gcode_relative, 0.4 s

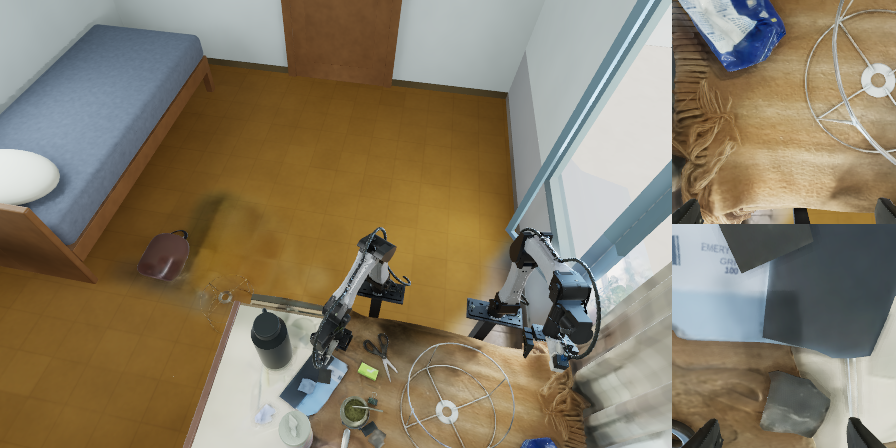R 280 -347 63, 5 1 -100, -24 -97 -2, 69. L 271 275 305, 47 0 -88, 0 -100 -1, 93. Camera 787 -227 1500, -58 -13 -81, -22 97 0

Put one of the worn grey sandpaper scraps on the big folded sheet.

T1 G91 G1 X-15.0 Y0.3 Z-2.8 A0.2 B2.0 C-2.8 S69.8
